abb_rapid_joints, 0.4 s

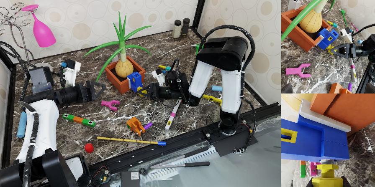R joints 38 109 20 69 -15 59, 282 -31 42, 56 76 -33, 16 -50 -85, 34. L joints 1 56 40 -33 54 6, 243 175 198, 40 -80 -45, -58 -60 55, 95. Camera -237 166 730, 59 -21 -78, -34 -94 0
T_ROB_R: MoveAbsJ [37.7,109.2,19.7,69.4,-15.1,58.9], vmax, fine, tool0;
T_ROB_R: g_MoveTo 33.9;
T_ROB_L: MoveAbsJ [0.6,56.5,40.2,-32.5,54.0,5.7], vmax, fine, tool0;
T_ROB_L: g_MoveTo 94.6;

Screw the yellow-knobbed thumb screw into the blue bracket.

T_ROB_R: MoveAbsJ [37.9,109.3,19.9,69.3,-14.9,59.0], vmax, fine, tool0;
T_ROB_R: g_MoveTo 55.5;
T_ROB_L: g_MoveTo 94.7;
